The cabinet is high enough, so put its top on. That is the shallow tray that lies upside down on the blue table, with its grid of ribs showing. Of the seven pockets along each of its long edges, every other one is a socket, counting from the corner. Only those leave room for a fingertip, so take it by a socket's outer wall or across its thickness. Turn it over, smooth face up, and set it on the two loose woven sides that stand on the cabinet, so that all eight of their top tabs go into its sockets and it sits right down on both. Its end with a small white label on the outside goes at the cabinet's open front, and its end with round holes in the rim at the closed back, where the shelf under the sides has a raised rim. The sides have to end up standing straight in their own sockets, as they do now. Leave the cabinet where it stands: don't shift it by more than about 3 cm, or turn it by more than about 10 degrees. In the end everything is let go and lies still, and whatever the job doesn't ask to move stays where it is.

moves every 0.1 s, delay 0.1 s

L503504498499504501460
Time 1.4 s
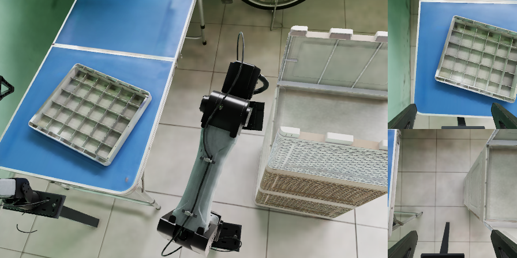C563 R513670342511588546599497483092 L341668374508588547598501482092

L505507496499508502460
L510514493498515504460
L515516490498522506460
L518516489500526507472
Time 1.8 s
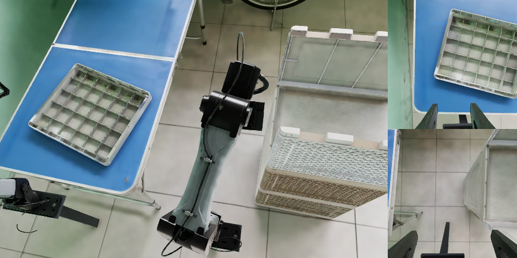C563 R513670342511588546599497483092 L342672372509590542597502476032

L519515489501528507492
L519515488501529507500
L519516489500530507500
L519516489500530507500
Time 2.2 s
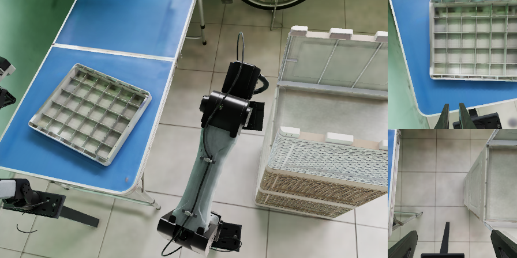C563 R513670342511588546599497483092 L346679368512592536588507453014

L519516489500530506500
L519516489500530506500
L519516489500530506500
L519517489500530506500
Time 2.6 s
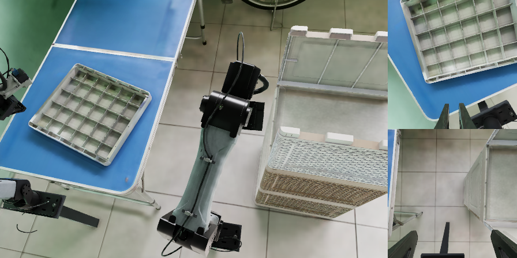C563 R513670342511588546599497483092 L351686364514595528571510430014

L519517489500530506500
L518517489500529506500
L517517489500529506500
L515517489500528506500
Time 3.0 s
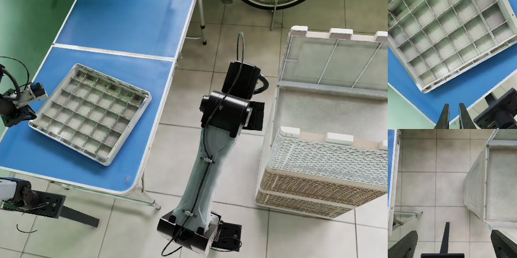C563 R513670342511588546599497483092 L356693359516597520548510413014

L515518490500528507500
L514519490500528507500
L514521490499528507500
L514523490499528508500
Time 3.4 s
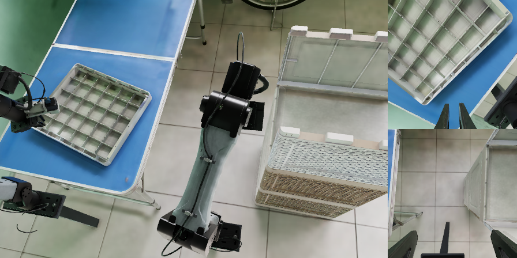C563 R513670342511588546599497483092 L361699355515598514523510403014

L514524491498529508500
L513525491498528508500
L513526491498528508500
L513527490498528508500
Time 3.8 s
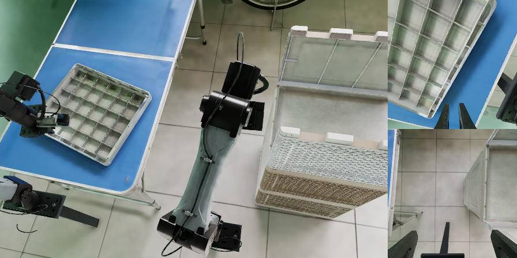C563 R513670342511588546599497483092 L365707351510599507495508400014

L513529490497528508500
L513534490497527508500
L512536491497526507500
L508528492498520505500
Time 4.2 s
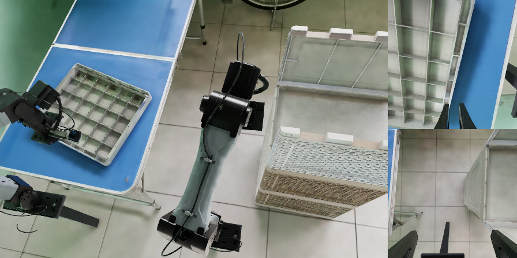C563 R513670342511588546599497483092 L369717348504600502468503405014

L503524495499513503500
L502522498500508502500
L500522498500506502500
L500520498499505502500
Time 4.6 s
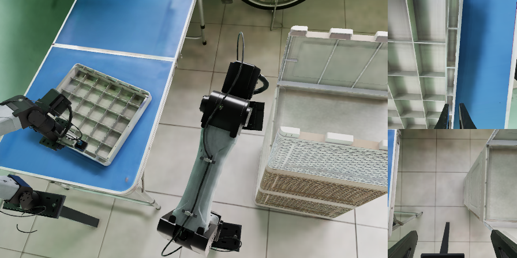C563 R513670342511588546599497483092 L371725347501600501458501409014

L500516498499504501500
L501513498499504501500
L501512498500503501500
L501511498500503501500
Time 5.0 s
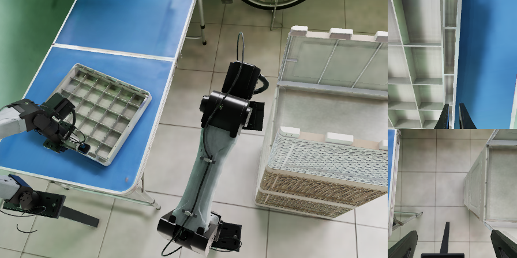C563 R513670342511588546599497483092 L370730347501600500457501410014

L501511498499503501500
L501511498499503501500
L501509499499503500500
L500506498500503500500
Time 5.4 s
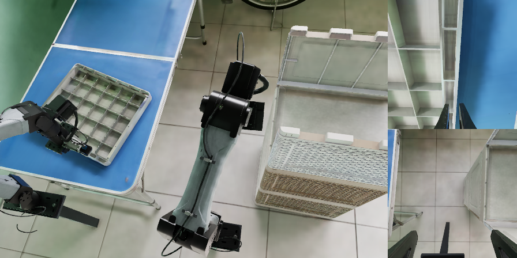C563 R513670342511588546599497483092 L370733347500600500457500410014

L501503498500503500500
L501502498
hold
L501501499
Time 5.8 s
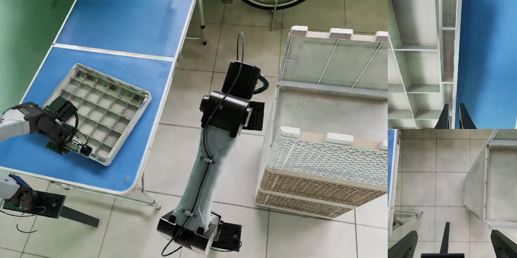C563 R513670342511588546599497483092 L370734346500600500456500410014

L501501499
hold
hold
hold
hold
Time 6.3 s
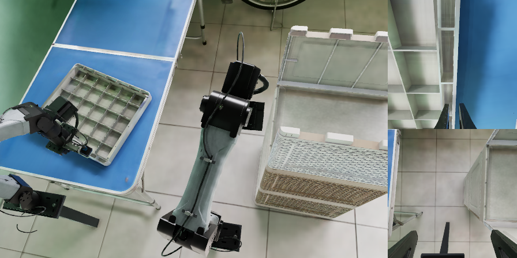C563 R513670342511588546599497483092 L370734346500600500455500410014

hold
hold
L498501501
L496502502
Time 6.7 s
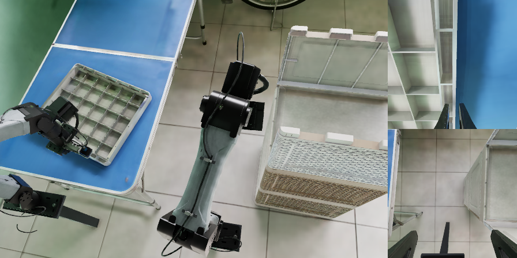C563 R513670342511588546599497483092 L370734346500600500454500411014

L496504502
L497504501
L497505501
L497506501
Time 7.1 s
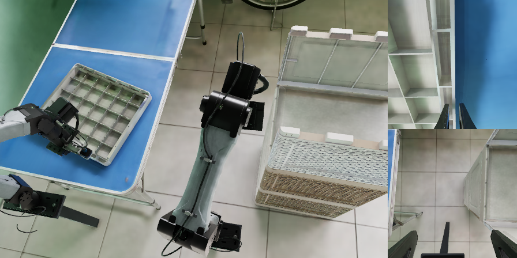C563 R513670342511588546599497483092 L370735346500600501452501412014

L498507501
L497508501
L497509501
L497510501
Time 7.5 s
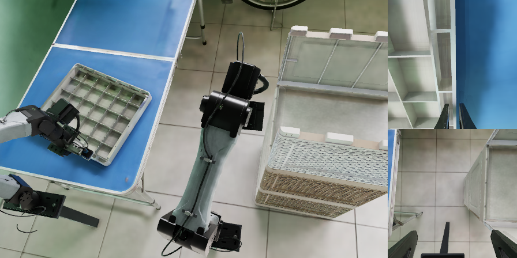C563 R513670342511588546599497483092 L370737346501600501452501412014

L497507501
L497507500
L497508501
L497508501
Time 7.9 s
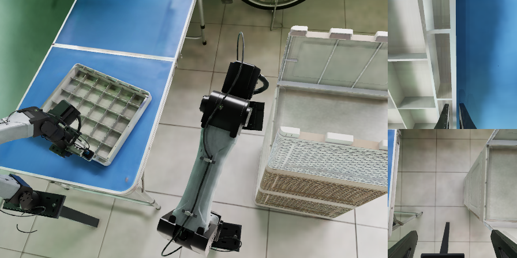C563 R513670342511588546599497483092 L370739346501600501452501412014

L497507501
L498504501
L498503502
L498502502499499500487
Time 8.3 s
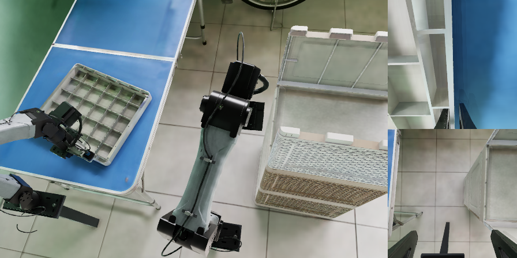C563 R513670342511588546599497483092 L370741346500600500452501412014

L498501502499499500487
L498501501
L498501501
L498501501
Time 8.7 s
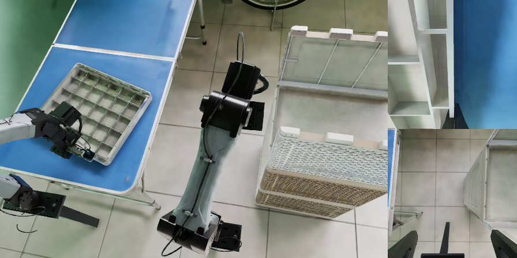C563 R513670342511588546599497483092 L370741346501600501453501412002

L498502501
L498501501
L498501501
L498501501
L498501501
L498501501
L498501501
L498501501
L498501501
R496496500501500500500 L500495505501500500499
R492492500503499500500 L503488509502500499499
R485484499506499501500 L506475516505500498499
R479476498509498501500 L511461524508500496499
R478472497510499501500 L518451528510500494499
R480471496511499501500 L524445531513500491499
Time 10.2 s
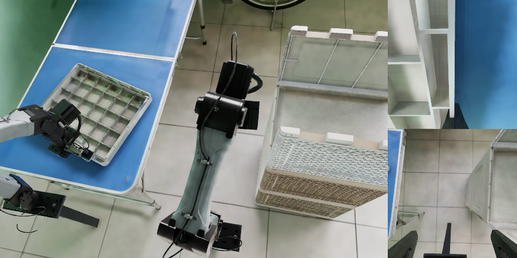C563 R509669342509587548599498485092 L370737345499600497452497412002

R482472497511500502500 L528440533515499488499
R487477497508500502500 L523449529514499489499
R487478499508501503500 L528451526514499487499
R485479500509501504500 L534451526514500485499
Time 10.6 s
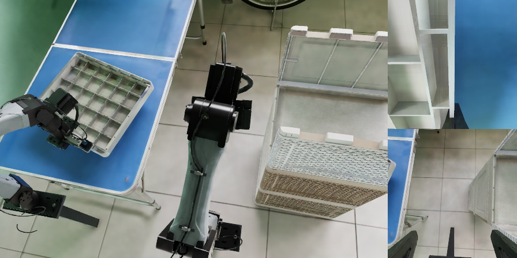C563 R505664342507584554599500486092 L374728350503600501452502412002

R482479500510501504500 L540446527515500483499
R486480499509501503500 L534452524514499485499
R493486503508503504500 L536453522513499484499
R498492507506504504500 L540454522512500482499
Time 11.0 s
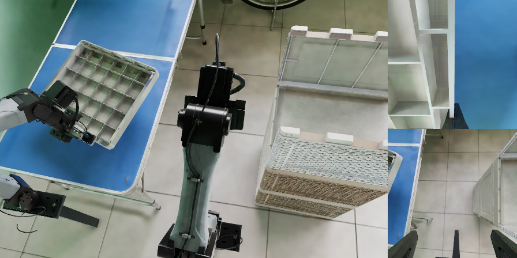C563 R500662342505582557599504486092 L382720354513599506450512414002

R499497509505505505500 L547449525513500479499
R498500506503504505500 L540454523512500481499
R500502505502505505500 L540455520511501482499
R502501505502506505500 L542456517509501481499
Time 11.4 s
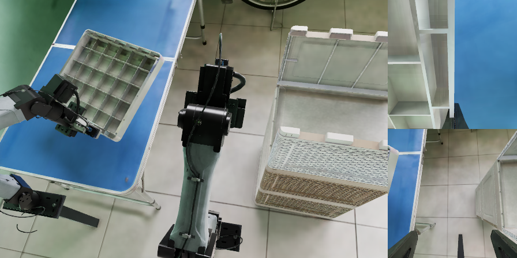C563 R501661344505580560598508481092 L391714357526596511451523416002

R503502506502506505500 L550451519510502478499
R502502504502504504500 L541454517510502481499
R500499503503504504500 L540452515509503481499
R498495502505505505500 L543451514508503480499
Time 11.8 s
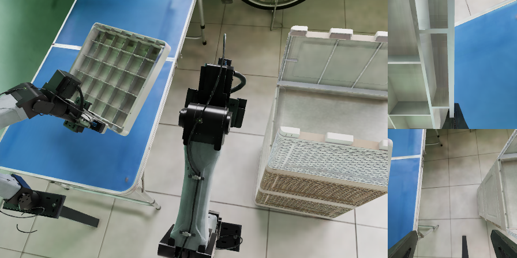C563 R501662346505579561597511478092 L401709359538592513453531417002

R497491501506506505500 L549448515509504477499
R494493502506505506500 L552443513509506475499
R492495505505505507500 L552440510508507475499
R490498506504504507500 L549441508507507476499
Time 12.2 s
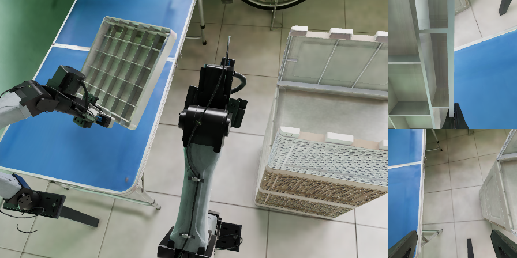C563 R501661347506577564595516473092 L413704362551585513456539419002

R491506509502503507500 L549440506507508475499
R494513510500503506500 L549438504507509474499
R495515509498502505500 L545439503507509475499
R496513508498501504500 L545436501506511475499
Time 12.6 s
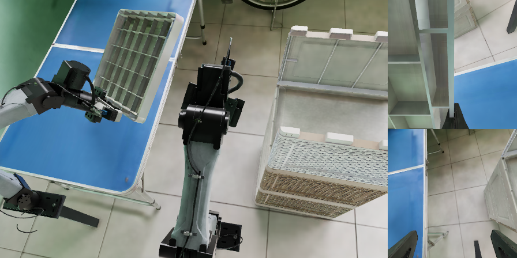C563 R499664350504576564593521469092 L426698363565575510459547422002

R497512509498501503500 L546434499506512474499
R497511507 L541437499506511475499
R497507505 L541435496506513474499
R497503503 L543433494506515473499
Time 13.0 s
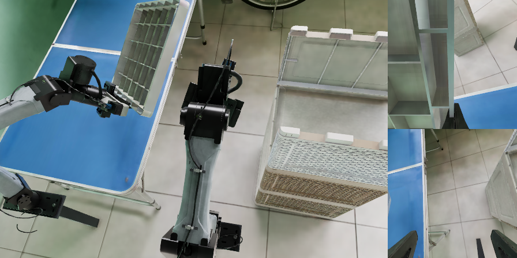C563 R499668352503578563592523467092 L437692363577563504462552424002

R498500503 L536437495507513476499
R498501503 L534437492506516475499
R498500503 L536435492505518473499
R498500503 L539436494505520471499
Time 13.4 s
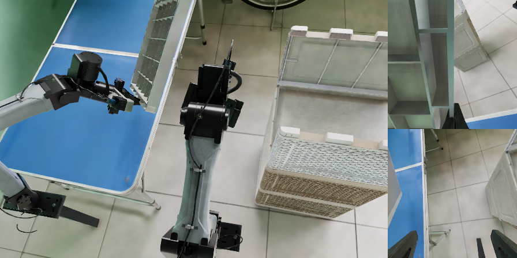C563 R499668352503578563592523467092 L447687363587549495464556426002

R498500503 L537439492505522471499
R498500503 L532450492503524472499
R498500503 L529458494502525473499
R498500502 L521474497500523478499
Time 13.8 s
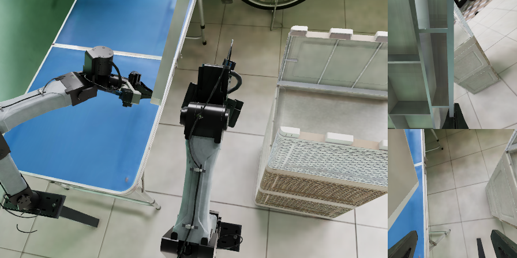C563 R499668352503578563592523467092 L460683365594528480466562429002

L514486501499520483499
L509493503499517486499
L506495507499513488499
L504494510500509490499
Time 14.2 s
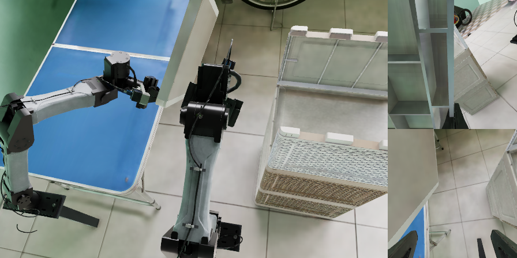C563 R498668352503578563592523467092 L467693365591516463460557428002

L504493510501507491499
L503481508504506490499
L506482505504504491499
L509486504503502492499
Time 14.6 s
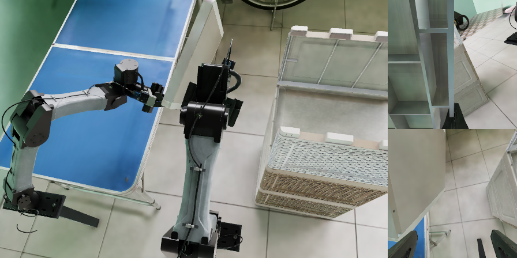C563 R498668352502578563592523468092 L468705367590514458457547423002

L512493503502500493499
L510490503503500494499
L515495496500498498499
L521496487499496501499
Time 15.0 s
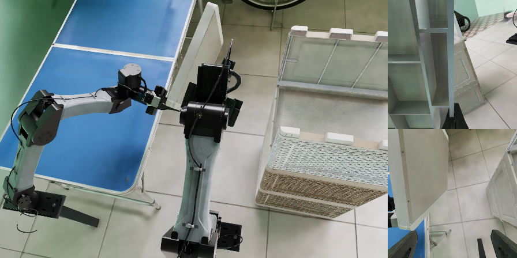C563 R498668352502578563592523468092 L469712368590513459458540419002

L523495483500496500499
L525492475500495502499
L526489472500494503499
L526485474500493503499
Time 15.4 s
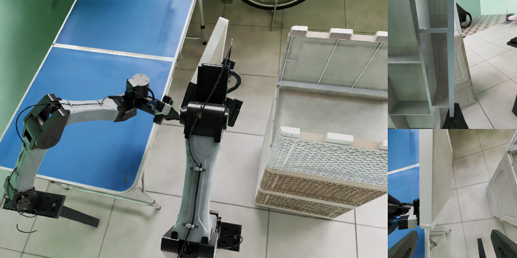C563 R498668352502578563592523468092 L475719361590519462458527413002

L519475485504494499499
L516465489507495496499
L514458491508496494499
L513453491509496494499
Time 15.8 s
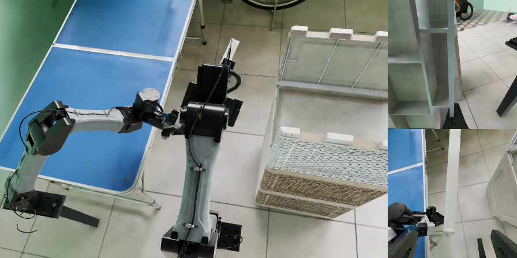C563 R498668352502578563592523468092 L480726351589528464459514410002

L513448492509497492499
L513442490510499490499
L513436492511500488499
L512433495512500487499
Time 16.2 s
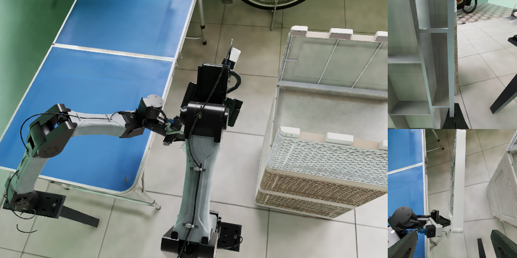C563 R498668352502578563592523468092 L481730347588534466461508408002

L512433497512499487499
L511433497512499487499
L511434496511500487499
L510435497511500487499
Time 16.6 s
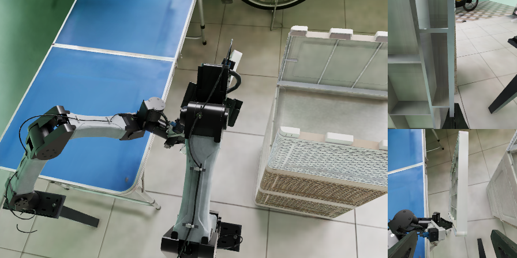C563 R498668352502578563592523468092 L482730345587536467463507408002

L510435500511501486499
L509435502511501486499
L509435503512501485499
L509434504512501485499
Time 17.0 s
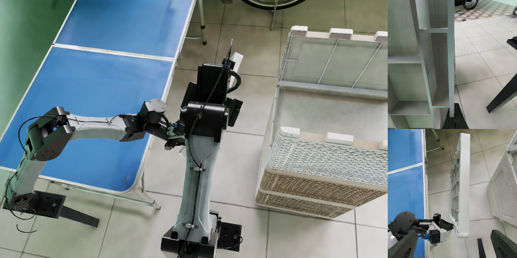C563 R498668352502578563592523468092 L482730343587537467463506407002

L509434504512501485499
L509434503512501485499
L509434503512501485499
L509434503512501484499
L509434503512502484499
L509434503512502485499
L509433503512502484499
L509433503512502484499
L509433503512502484499
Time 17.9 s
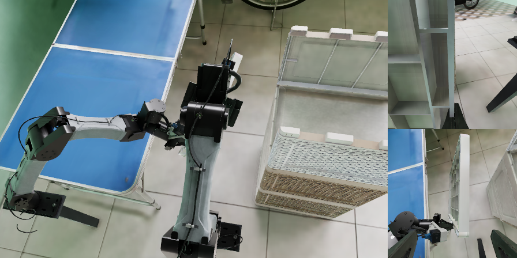C563 R498668352502578563592523468092 L482730344587537468463505407002

L509433503512502484499
L509433503512502484499
L509433503512502484499
L509436503512502485499
L508445502511502487499
L506460501508501490499
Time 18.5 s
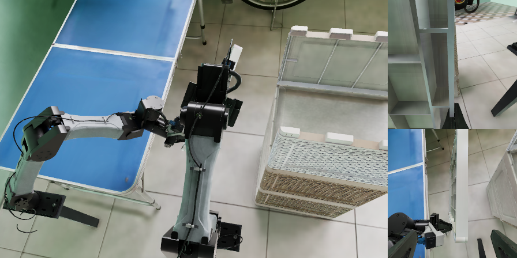C563 R498668352502578563592523468092 L483722344589533469463512408002

L506473501505501493499
L505480501503501496499
L504481501503500496499
L504480501503500496499
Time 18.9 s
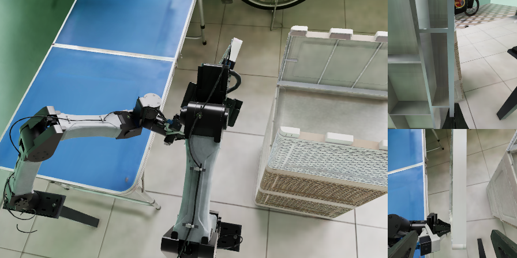C563 R498668352502578563592523468092 L484719344590531469463516408002

L505480501503500496499
L505480501503500496499
R501507503500500501488 L505480501503500495499
R501514506499500501488 L505480501503500495499
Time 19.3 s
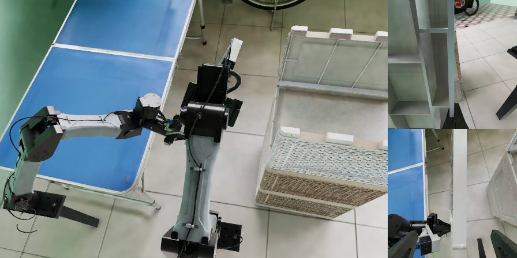C563 R498668353502578563592524468089 L484719344590531469463516408002

R502524509497500502494 L504480501503500496499
R503527510497500503500 L504481501503500496499
R503527510496500503500 L504481501503500496499
R501520506496500502500 L504481501503500496499
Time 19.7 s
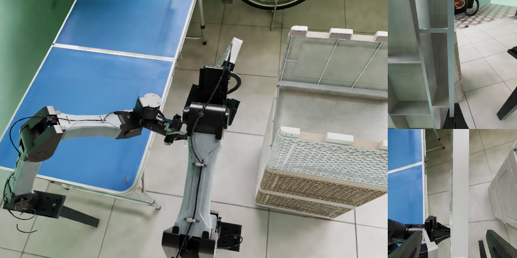C563 R498674356500578563592525469081 L484718344590531470463517408002

R503518506497500502500 L504481501503500496499
R503516506498500502500 L504481501503500496499
R504517506497500502500 L504481501503500496499
R504516505497501502500 L504482502503500496499
